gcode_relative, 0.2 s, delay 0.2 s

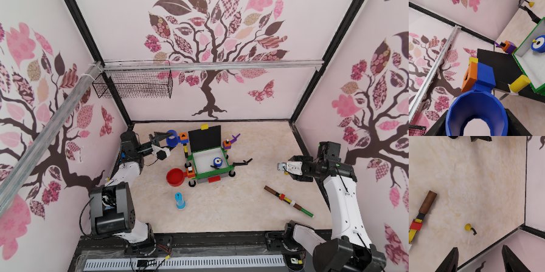R 254 -332 205, 56 18 -81, 83 -10 55, 54. L 383 206 255, 45 -89 -8, -38 -12 -92, 57. Camera -125 60 888, 64 -1 -77, -3 -100 -1

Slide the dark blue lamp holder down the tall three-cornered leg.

T1 G91 G1 X0.0 Y0.0 Z0.0 A0.0 B0.0 C0.0 S54.8
T2 G91 G1 X-0.5 Y0.1 Z-4.0 A0.0 B0.0 C0.0 S16.0
